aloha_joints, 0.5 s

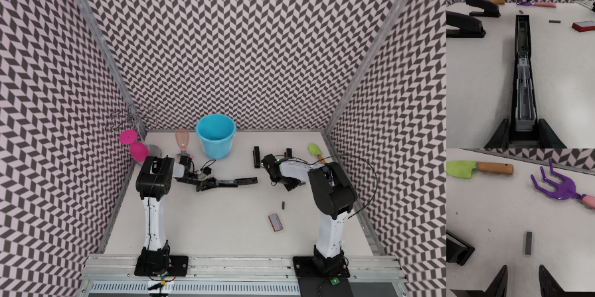R joints 23 114 69 -47 49 94, 361 -288 54, 28 -70 -66, -94 -35 -2, 35. L joints -5 127 66 -14 67 75, 366 112 13, 0 -92 -38, -100 0 2, 31. Camera -120 53 885, 64 2 -77, 1 -100 -2
[-0.093, 2.223, 1.152, -0.252, 1.165, 1.304, 0.34, 0.403, 1.988, 1.209, -0.814, 0.853, 1.645, 0.38]

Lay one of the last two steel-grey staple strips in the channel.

[-0.093, 2.224, 1.152, -0.252, 1.166, 1.304, 0.20, 0.389, 2.080, 1.282, -0.932, 0.898, 1.776, 0.36]
